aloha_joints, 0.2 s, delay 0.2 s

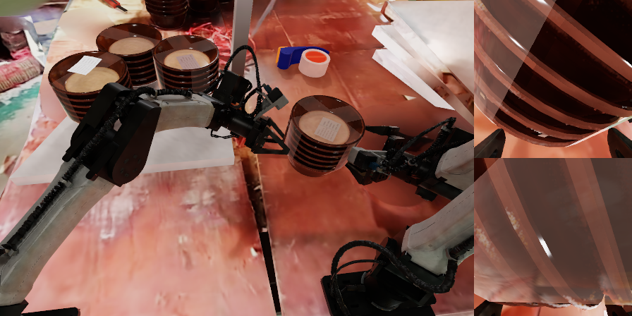R joints -41 93 22 25 -65 -107, 304 -369 76, 81 50 -30, 47 -24 85, 91. L joints -42 159 127 -10 72 9, 338 -208 53, -47 -86 -21, -79 30 54, 92. Camera -88 -3 554, 61 -13 -78, -13 -99 7
[-0.730, 2.783, 2.209, -0.183, 1.258, 0.151, 0.98, -0.711, 1.631, 0.380, 0.437, -1.140, -1.874, 0.97]

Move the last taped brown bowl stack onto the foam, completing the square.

[-0.756, 2.752, 2.213, -0.126, 1.261, 0.133, 0.98, -0.662, 1.622, 0.352, 0.459, -1.261, -1.847, 0.97]
